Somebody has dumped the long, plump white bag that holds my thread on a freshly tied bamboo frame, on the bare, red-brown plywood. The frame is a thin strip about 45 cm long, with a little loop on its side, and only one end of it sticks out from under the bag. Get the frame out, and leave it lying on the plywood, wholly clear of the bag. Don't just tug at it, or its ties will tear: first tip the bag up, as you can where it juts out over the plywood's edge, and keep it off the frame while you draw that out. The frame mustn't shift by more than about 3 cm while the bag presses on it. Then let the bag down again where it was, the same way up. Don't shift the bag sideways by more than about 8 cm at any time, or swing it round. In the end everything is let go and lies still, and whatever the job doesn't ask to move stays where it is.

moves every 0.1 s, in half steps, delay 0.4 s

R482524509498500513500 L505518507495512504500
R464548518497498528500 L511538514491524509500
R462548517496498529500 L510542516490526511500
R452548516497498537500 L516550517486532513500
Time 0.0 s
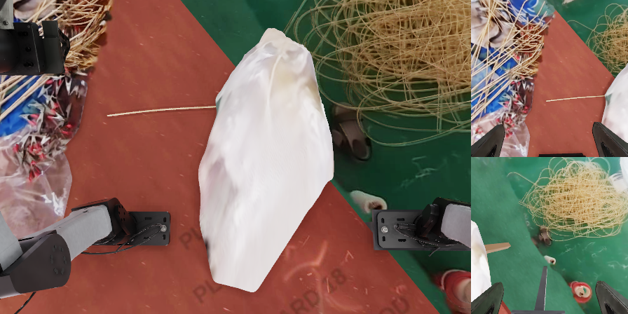C579 R588641318500589546600499501092 L411640316501587549600500498092

R445550524499498542500 L519552516488536514500
R449544517497498537500 L515546514489532512500
R446546517497498541500 L514550512489534512500
R442550522498498544500 L518552514488538514500
R447546516495496540500 L518548509489534512500
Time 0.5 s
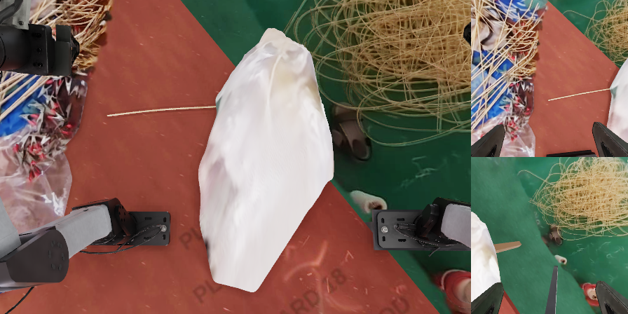C579 R584650321488589543599513501092 L413646318503590544599504485092

R445548515494496542500 L518550509489536512500
R440548521496496543500 L519554507489538512500
R445542515495496540500 L517548506490534511500
R442546513493496541500 L519552503488536510495
R437548517495496545500 L521554504489540512495
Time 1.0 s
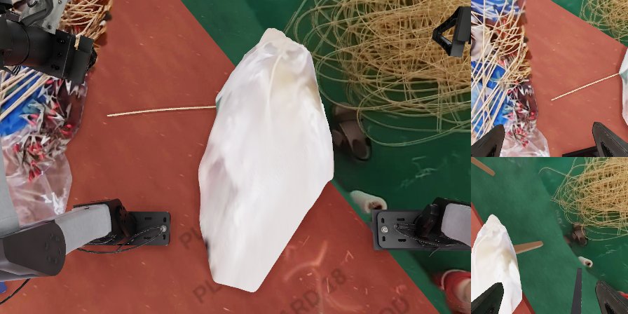C579 R576662325469585541594534500092 L415655320504593536593510465092

R442542513493494539500 L520548501490536511500
R439546509492494543500 L519550498488536510492
R437546517494494546500 L519554498490538511492
R444540509493494541500 L517548497491534509500
R441544506489494544500 L519552494488536510491
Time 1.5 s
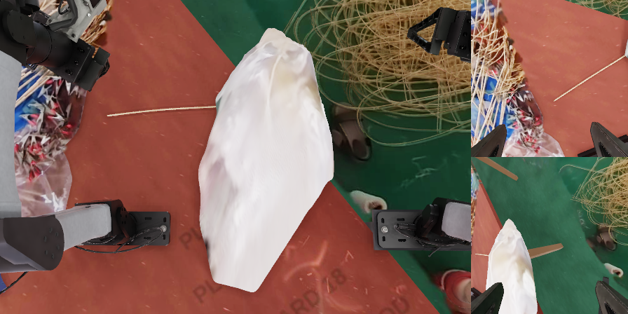C579 R569674330450577540584554500092 L419665322505596529583512445089

R437542513492494546500 L520554492488540510491
R443538507490494542500 L519550494489536508500
R441544501484494544500 L519552489487538507492
R438542507490494546500 L520556488489540508492
R445534501488494541500 L517548489490534506500
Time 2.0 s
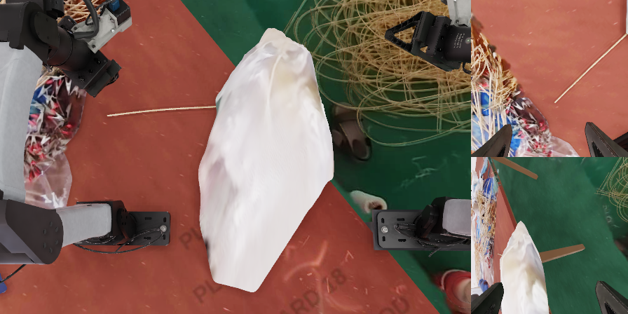C579 R560686335434564539570571501092 L422674321505598521568512428075

R444538492481494542500 L519552485487538507492
R443536498486494545500 L521556481487544507492
R436540494484494545500 L524566474485550508489
R436544481475492545500 L522570471483552507492
R440534476471492539500 L520566470483554507500
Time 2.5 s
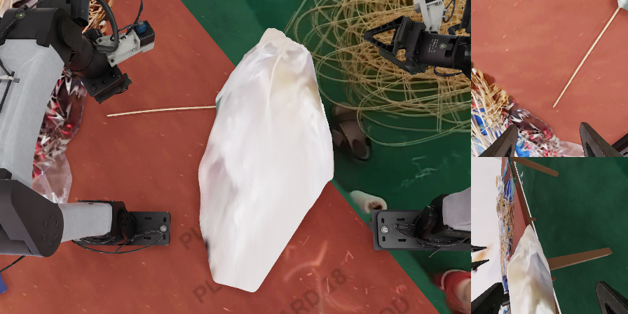C579 R552697339420548537552585501092 L425683320504599513550509414064

R448526474471492535500 L518560469486550506500
R461518476476494526500 L514546476488540505500
R464516475475494523500 L508528484494526504500
R466516478480494521500 L505514491497514501500
R465516480482494518500 L505510494497508501500
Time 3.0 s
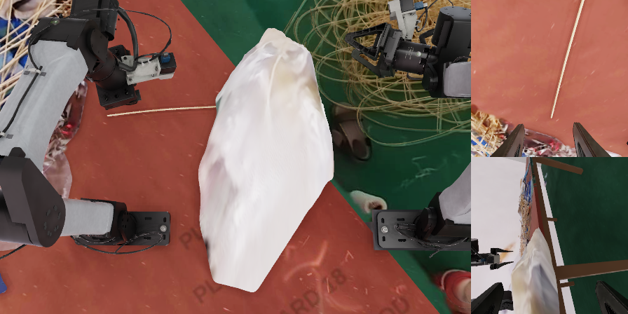C579 R542705342411528536531595504092 L429695316502600502523502403052

R474516480480494512500 L505508496
R480512483483496511500 L505508496
R480508487490496511500 L505508496
R476512486490494511500 L505506496
R477516484488494510500 L504506497
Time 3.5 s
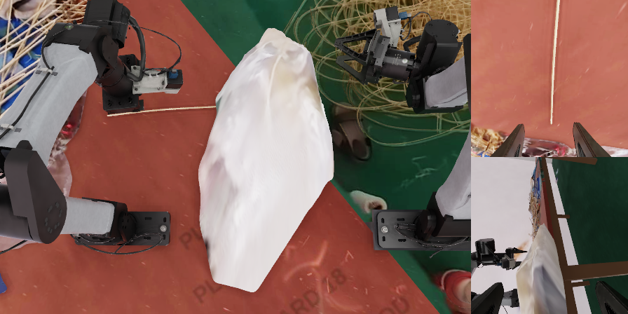C579 R536708340408518533519598499092 L430699314500600499510499401052

R478514486488496510500
R482512486489496508500
R486510488490496506500
R491506491492496503500
R492504494
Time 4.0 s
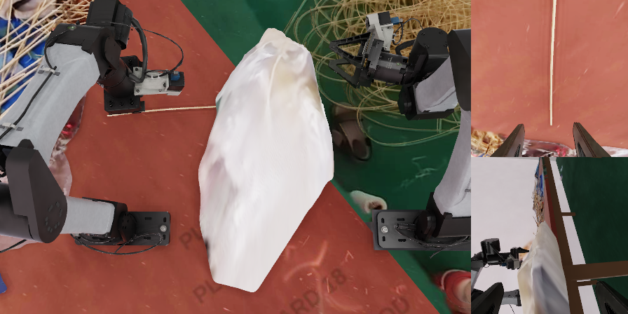C579 R533709339406513532513599497092 L431700313500600498508498400052

R492504494
R492500494
R494500495
R497500496
hold
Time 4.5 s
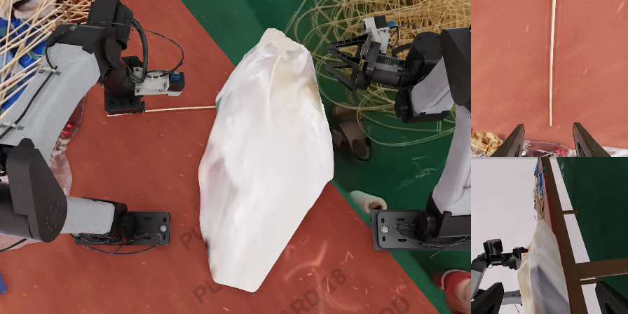C579 R531710338406512532511599493092 L431700313500600498508498400052

hold
hold
hold
hold
R480500499502496501500 L504526497501500498494
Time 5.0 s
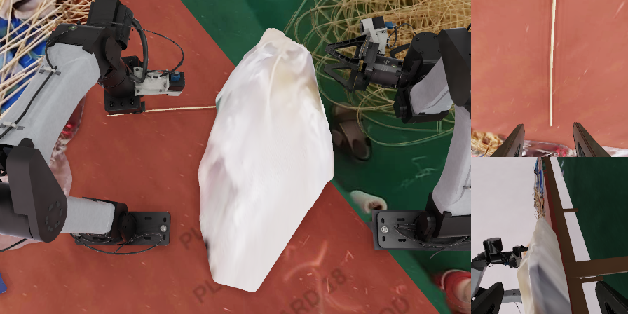C579 R531710337405512530510599493092 L431700313500600498508498400052

R461498498503492504500 L506552496501502498494
R445498497503488504500 L508570488496502500492
R445498501500490504500 L509574487496502500494
R448496505502492505500 L508560488496500500493
R447498507502492505500 L505546489496500500495
R452496507500494504500 L503530495498498499494
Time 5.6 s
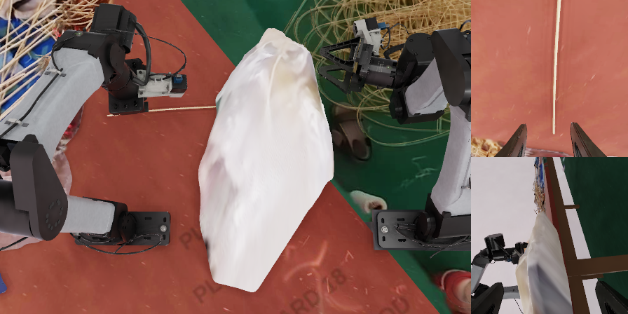C579 R525711335404511524510599494092 L432707314500600500507500400044

R457490510500494504500 L502522496
R474476511 L501516498500496500495
R486468513500502504500 L501514498
R495454513502506505500 L499508497
R500438513504506506500 L499506497
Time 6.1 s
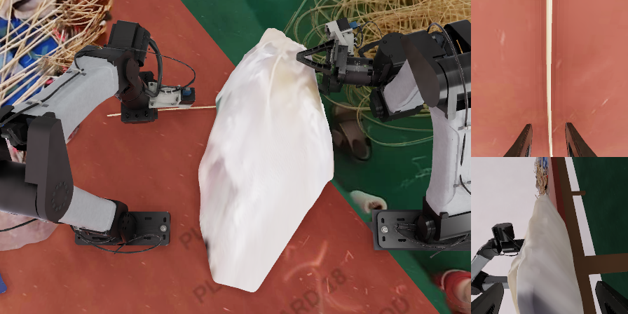C579 R513710334401507513507600496092 L433717312500600499505499400035

R499420511506506505500 L499506497
R499418506506506505500 L499506497
R499424506506506505500 L499506497
R499438506508504506500 L499506497
R499444506506504505500 L499506497498496499469
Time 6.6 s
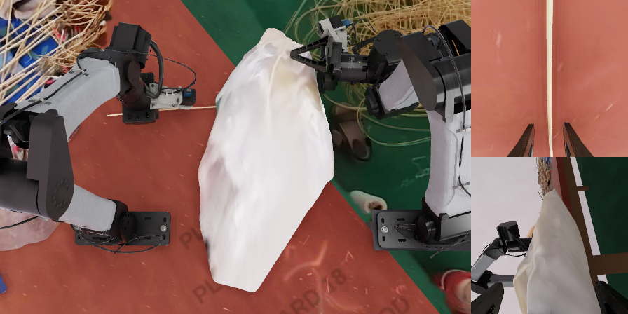C579 R512707334401506512505600493092 L433718312500600499505499400032

R500446504506504505500 L499506497498496499469
R500440504509504505500 L499506497498496499491
R499442506509504505500 L498506495
R500444504509504505500 L498506495
R500446504509506505500 L498506495
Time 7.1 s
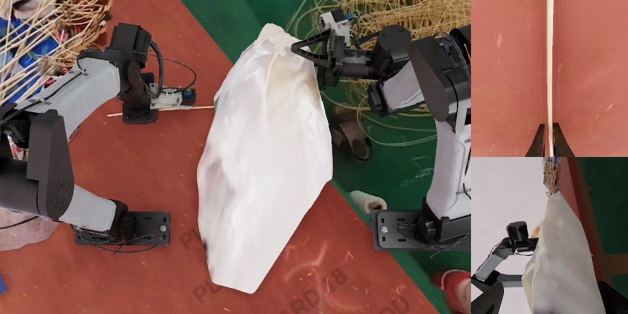C579 R512700333401505513504600492092 L433718313500600499505499400007

R500446504509506505500 L498506495
R500452504509504505500 L498504495
R499458506507504504500 L498506495
R501462507507504504500 L498506495
R501462507507504504500 L498506495
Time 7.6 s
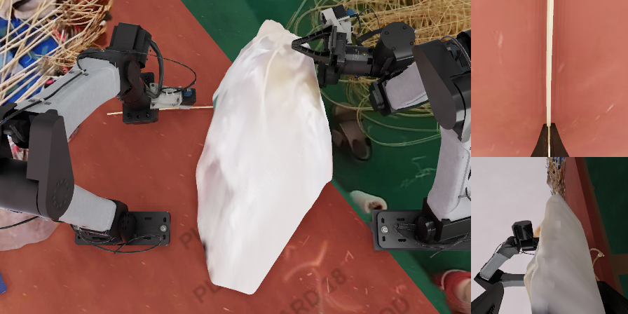C579 R511695333401504513503600493092 L433718313500600499505499400004

R501462507509504505500 L498506495
R501462507509504505500 L498506495
R502468505507504504500 L498506495
R502480505505504503500 L498506495
R502492505 L498504495
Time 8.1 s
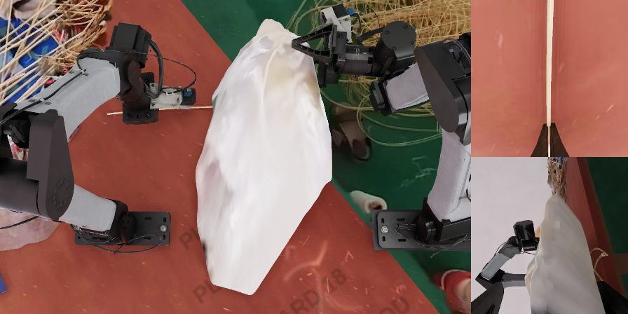C579 R511694333401504513503600493092 L433718313500600499505499400004

R500498504 L498506495
L498506495
L498506495
L498506495
L498504495
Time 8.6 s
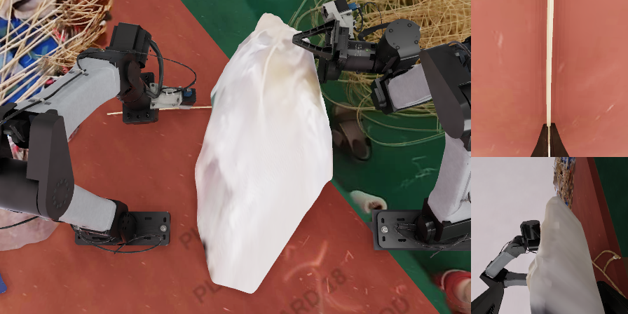C579 R511690334401501514501600496092 L433718313500600499505499400004

L498506495
L498490495
L498476495
L495472497498492499498
L491470504503488499498
L483470511507478499498
L476470512509470500498
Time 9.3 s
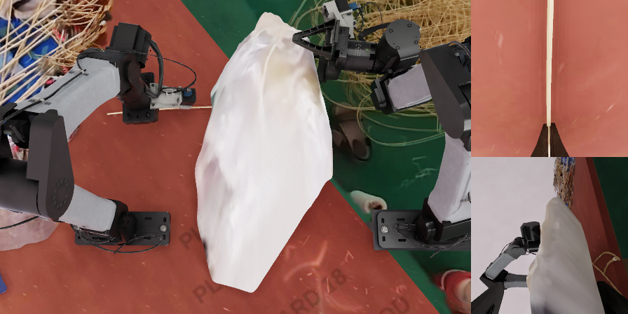C579 R511690334401501515501600496092 L433718312500600499505499400004

L466472510509456500498
L459474501509450500498
L454478494506444501498
L454482488504444500498
L455484486504442500498
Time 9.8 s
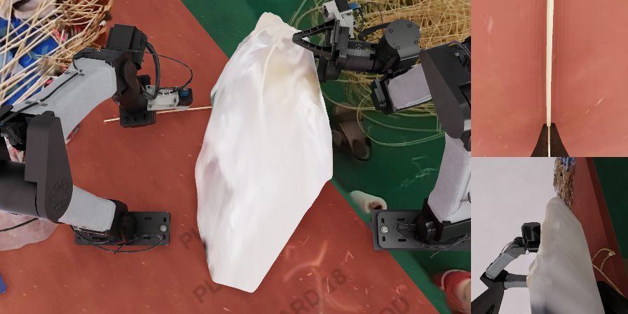C579 R511690334401501515501600496092 L431718310500600496514496401004

L456484484504442500498
L458482485506442501498
L458482485506442501498
R503528504501500498500 L459482484504442502498
R503556508500500496500 L457484483504442502498
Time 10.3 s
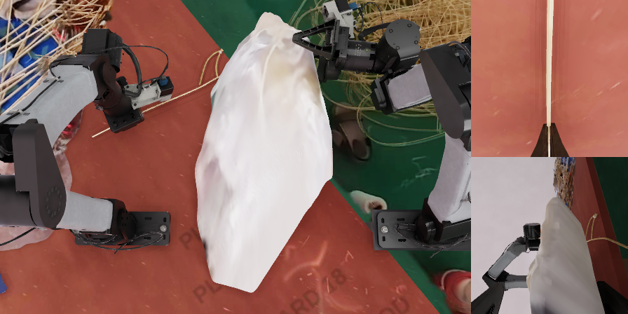C579 R511690334401501515501600496092 L422717308501600497545497411004

R502584510496500494500 L458484481504442502498
R503604513495500493500 L457484478505442503498
R503592511497500492500 L457484478505442503498
R503578511499500493500 L458486476505444503498
R502564510 L463486479504450502498
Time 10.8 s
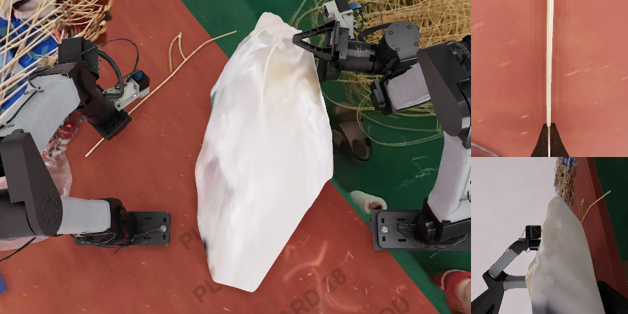C579 R511692334401501515501600498092 L414716303501600497572497431004

R502562510500500496500 L470486480504456502498
R514556507498502495500 L477490488504466502498
R523548507498504495500 L482496491504474502498
R547540504496508494500 L489504495504484502498
R571540502493514492500 L490508497504488502498
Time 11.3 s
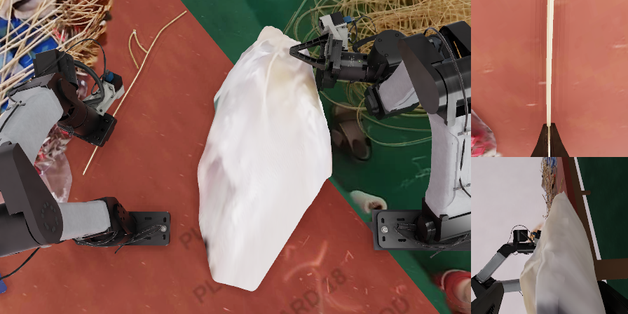C579 R511707335401506515505600496092 L406716298501600498592498460004

R590536499489518490500 L492504498504490502498
R594522496492520489500 L490500497501490503498
R581504496499516493500 L492496498501492503498
R576488496502516492500 L490496497501492503518
R576484492498516490500 L490496497501492503518
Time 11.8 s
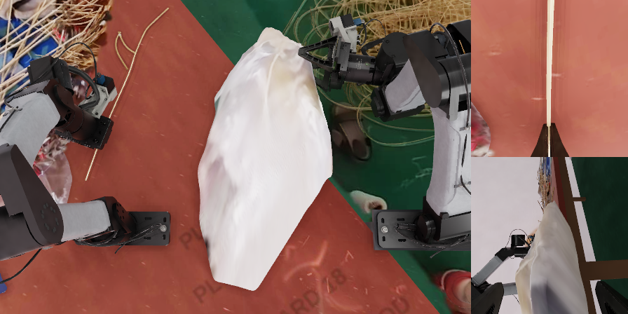C579 R520711336403510523508599494092 L405718296502600499594498467004

R570478491500514491500 L492496498501492503512
R545486496505508494500 L493496501501494503519
R522502493 L493494501501496503519
R508516488 L495496502502498501509
R508516488493498501500 L496496503
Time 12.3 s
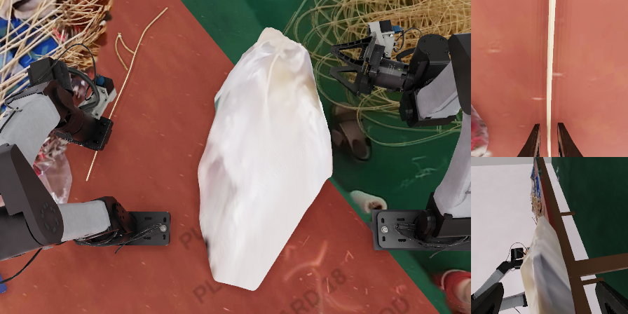C579 R536707336409516537513599490092 L405718296502600499595498469020

R507516490493498501500 L499496502
R507514490493498501500 L499496502
R505512491495498502500 L499472502502502501514
R504510493 L499450502502502501514
R501508494 L496424512509502500527
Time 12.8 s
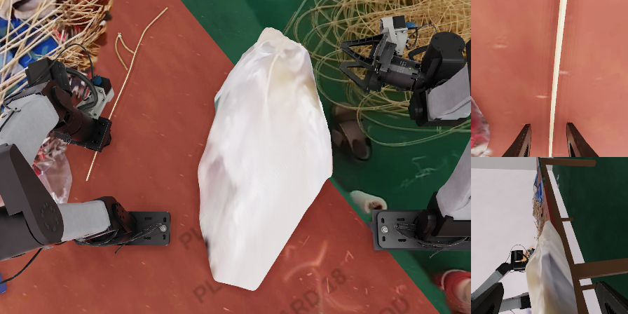C579 R538706336409517539515599493092 L404718296501600499596498471038

R500508496 L493414528518502500521
R500510496 L493420528518502500510
R499510497 L497448523514504498500
R500506500 L501458521511504497521
L503458515510506494521
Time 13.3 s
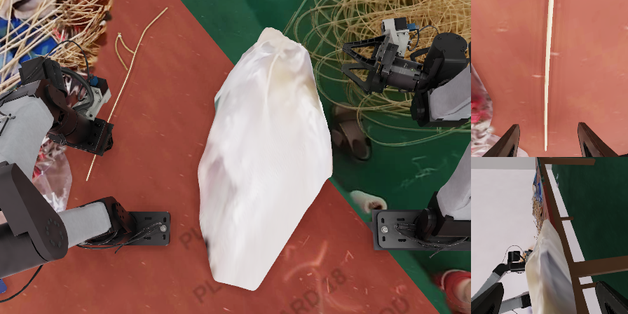C579 R539706336409516538515599492092 L405711293502600498596498472066

L503454520512506495511
L503456521513506496500
L503462521513506496500
L502466519511504497500
L504468518511506497500
